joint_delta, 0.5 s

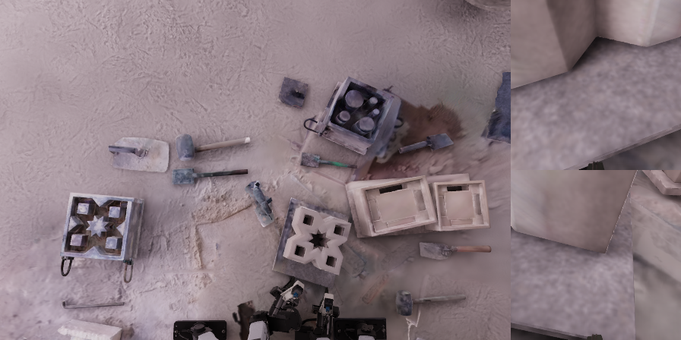R joints 91 110 27 -34 60 107, 144 -183 29, 87 -22 -44, -13 -97 21, 0. L joints -76 113 33 41 -33 -22, 183 -45 27, 68 -49 -54, -60 -80 -3, 0. Camera 463 191 1377, 12 -6 -99, 1 -100 6

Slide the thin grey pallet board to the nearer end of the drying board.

R503521506505506512500 L496501499500497497500
